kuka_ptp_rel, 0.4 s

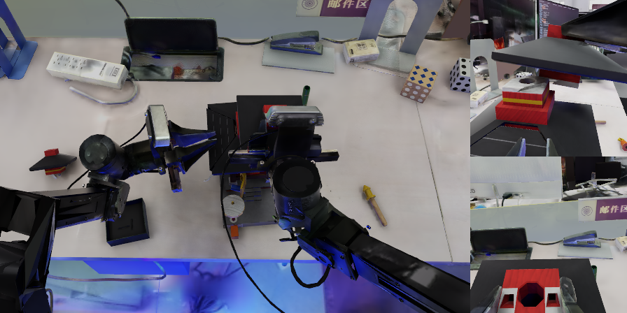R joints 46 87 57 21 40 13, 396 -65 268, 99 9 -14, 7 -99 -13, 39. L joints -13 116 55 78 62 -12, 405 49 197, 23 -97 12, -97 -23 -1, 18. Camera 0 -2 862, 48 1 -88, -1 -100 -1

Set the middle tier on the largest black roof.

R: PTP_REL {A1 0.10, A2 1.45, A3 2.52, A4 -2.22, A5 0.35, A6 -0.42}
R: GRIP(27.3)
L: GRIP(17.3)
